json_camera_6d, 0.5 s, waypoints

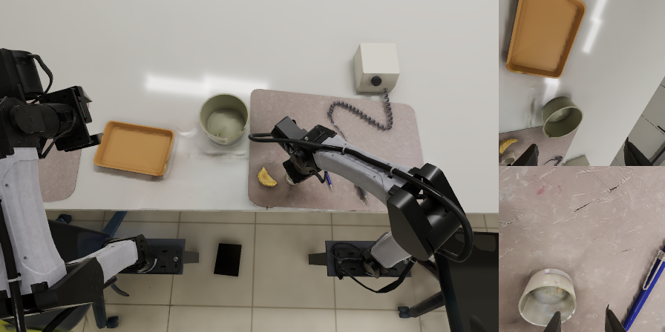R 154 13 858, 12 20 97, 86 -50 0, 32. L -325 -98 615, 2 -20 98, -25 -95 -19, 65. Camera 871, -1 -30 -95
{"right": {"position": [0.154, 0.013, 0.858], "rotation": [-0.490, -0.841, 0.230, 0.864, -0.504, -0.003], "gripper": 0.032}, "left": {"position": [-0.325, -0.098, 0.615], "rotation": [-0.968, 0.240, 0.069, -0.249, -0.950, -0.187], "gripper": 0.065}}

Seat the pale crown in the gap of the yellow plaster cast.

{"right": {"position": [0.153, 0.011, 0.858], "rotation": [-0.493, -0.840, 0.228, 0.863, -0.505, 0.006], "gripper": 0.033}, "left": {"position": [-0.325, -0.098, 0.615], "rotation": [-0.968, 0.240, 0.069, -0.249, -0.950, -0.188], "gripper": 0.064}}
